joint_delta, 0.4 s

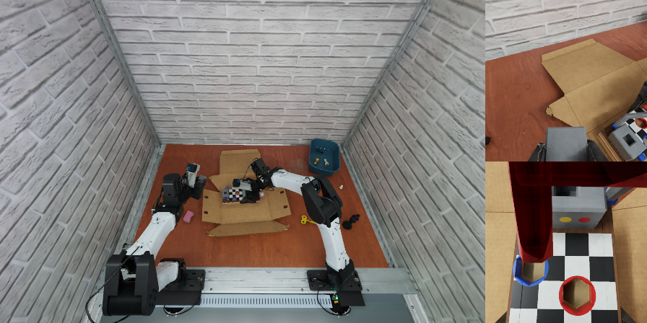R joints 35 128 91 -29 -34 -53, 358 61 39, -5 66 -75, 100 9 0, 68. L joints 1 66 33 6 21 11, 357 240 180, 83 -36 -42, -40 -92 0, 30. Camera -124 64 901, 63 -1 -78, 0 -100 1

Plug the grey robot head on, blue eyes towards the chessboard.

R499505496508497495489 L500500500500500500494
